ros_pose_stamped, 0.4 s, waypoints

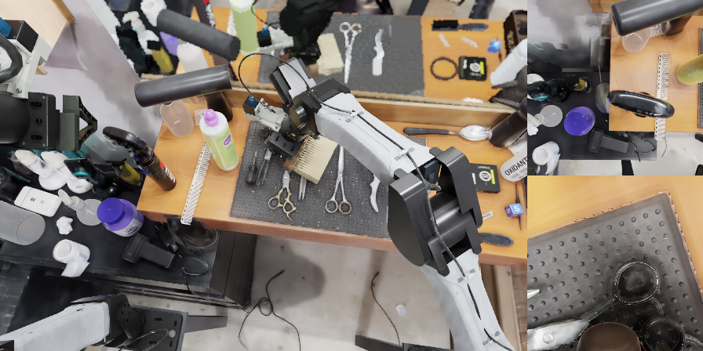R 428 66 26, 14 37 -92, 94 -35 1, 50. L 270 355 323, 49 2 -87, 1 -100 -1, 92. Camera 55 5 714, 38 12 -92, 13 -99 -7
right_pose: {position: {x: 0.4279, y: 0.0656, z: 0.0262}, orientation: {x: -0.806, y: -0.557, z: -0.167, w: 0.112}}
right_gripper: {position: 0.0498}
left_pose: {position: {x: 0.2704, y: 0.3547, z: 0.3229}, orientation: {x: -0.968, y: -0.005, z: -0.252, w: 0.007}}
left_gripper: {position: 0.0922}

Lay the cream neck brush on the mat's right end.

right_pose: {position: {x: 0.4254, y: 0.0640, z: 0.0291}, orientation: {x: -0.807, y: -0.556, z: -0.164, w: 0.111}}
right_gripper: {position: 0.0503}
left_pose: {position: {x: 0.2704, y: 0.3547, z: 0.3229}, orientation: {x: -0.968, y: -0.005, z: -0.253, w: 0.007}}
